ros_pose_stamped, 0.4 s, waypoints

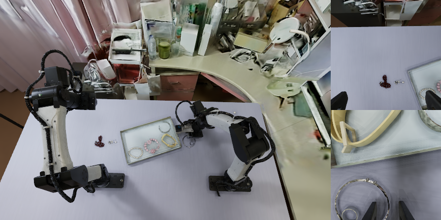R 253 -116 19, -8 36 -93, 98 17 -2, 28. L 276 361 313, 47 2 -88, 1 -100 -2, 94. Camera -107 14 967, 48 0 -88, 3 -100 1
right_pose: {position: {x: 0.2529, y: -0.1156, z: 0.0187}, orientation: {x: -0.633, y: -0.752, z: -0.113, w: 0.148}}
right_gripper: {position: 0.0277}
left_pose: {position: {x: 0.2759, y: 0.3614, z: 0.3130}, orientation: {x: -0.971, y: 0.000, z: -0.240, w: 0.011}}
left_gripper: {position: 0.0939}

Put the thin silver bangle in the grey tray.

right_pose: {position: {x: 0.2538, y: -0.1138, z: 0.0153}, orientation: {x: -0.634, y: -0.750, z: -0.115, w: 0.145}}
right_gripper: {position: 0.0290}
left_pose: {position: {x: 0.2758, y: 0.3612, z: 0.3133}, orientation: {x: -0.971, y: 0.000, z: -0.241, w: 0.011}}
left_gripper: {position: 0.0940}
